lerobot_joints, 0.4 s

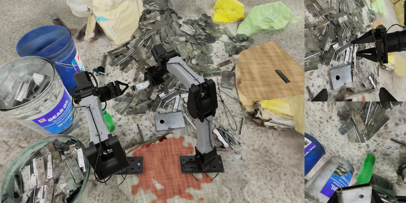R joints 25 117 108 -61 -25 83, 392 66 301, 10 52 -85, -78 -48 -39, 39. L joints 25 68 62 -53 55 3, 294 183 390, 61 -61 -50, -18 -72 67, 65. Camera -193 44 1030, 54 0 -84, -2 -100 -1
{"right_j1.pos": 25.3, "right_j2.pos": 116.6, "right_j3.pos": 107.7, "right_j4.pos": -60.8, "right_j5.pos": -24.9, "right_j6.pos": 83.4, "right_grip.pos": 41, "left_j1.pos": 24.8, "left_j2.pos": 67.7, "left_j3.pos": 62.0, "left_j4.pos": -53.2, "left_j5.pos": 54.9, "left_j6.pos": 2.7, "left_grip.pos": 69}

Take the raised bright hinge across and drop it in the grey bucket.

{"right_j1.pos": 25.9, "right_j2.pos": 116.4, "right_j3.pos": 111.7, "right_j4.pos": -62.7, "right_j5.pos": -26.2, "right_j6.pos": 85.1, "right_grip.pos": 0, "left_j1.pos": 25.4, "left_j2.pos": 66.9, "left_j3.pos": 60.5, "left_j4.pos": -51.2, "left_j5.pos": 57.5, "left_j6.pos": 1.7, "left_grip.pos": 68}
